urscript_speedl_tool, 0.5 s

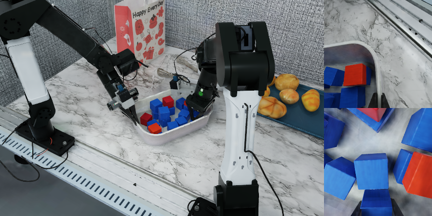R 113 617 705, -17 98 6, 56 4 83, 30. L -80 594 648, 52 63 -58, -84 26 -47, 6. Camera 658, 0 64 77, 100 0 0

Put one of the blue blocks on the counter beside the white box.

speedl(in_tool([-0.015, -0.182, -0.080, -0.02, 0.04, -0.09]), a=5) # right
rq_move(214) # right
speedl(in_tool([0.000, 0.000, 0.000, 0.00, 0.00, 0.00]), a=5) # left
rq_move(253) # left
